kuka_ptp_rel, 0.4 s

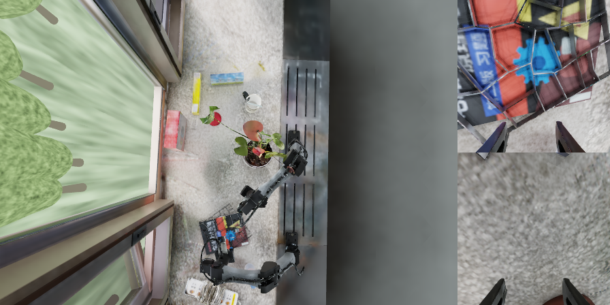R joints 49 116 92 -61 8 -7, 283 -17 83, 16 -2 -99, 82 -55 15, 56. L joints 4 128 110 -85 11 80, 380 304 81, -21 -21 -96, -94 -23 26, 48. Camera 397 -149 1437, 0 -7 -100, -100 -4 0

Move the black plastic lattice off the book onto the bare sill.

R: PTP_REL {A1 -5.69, A2 11.72, A3 11.06, A4 4.07, A5 -11.84, A6 -4.76}
R: GRIP(58.4)
L: PTP_REL {A1 10.61, A2 1.15, A3 -3.34, A4 9.77, A5 2.77, A6 11.14}
L: GRIP(49.1)
